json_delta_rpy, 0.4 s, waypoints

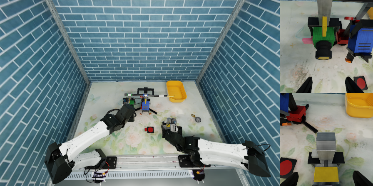R 198 -157 94, 84 11 -53, 13 -99 0, 87. L 266 124 187, 70 -17 -69, -12 -99 13, 54. Camera -127 61 877, 64 -2 -77, -2 -100 1

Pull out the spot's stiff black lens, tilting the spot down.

{"right": {"rotation": {"roll": 0.0, "pitch": 0.0, "yaw": 0.1}, "grip": 0.96}, "left": {"position": {"x": 52.5, "y": -0.7, "z": -45.5}, "rotation": {"roll": 4.3, "pitch": -2.0, "yaw": 1.8}, "grip": 0.60}}
